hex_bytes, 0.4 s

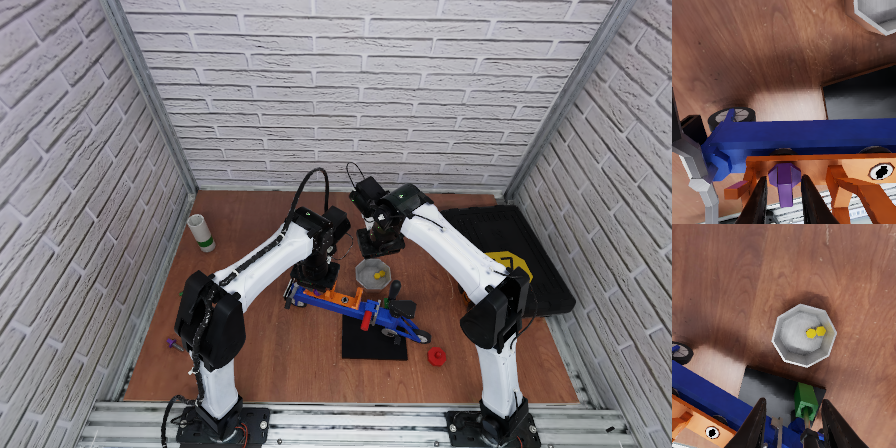R 110 698 474, -6 97 24, 97 0 24, 39. L -33 748 395, 3 100 -1, 95 -3 -31, 23. Camera 891, 1 78 63, 100 -2 0

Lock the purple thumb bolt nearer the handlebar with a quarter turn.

8008008008008008009697EF80480B80D7F3800FFF
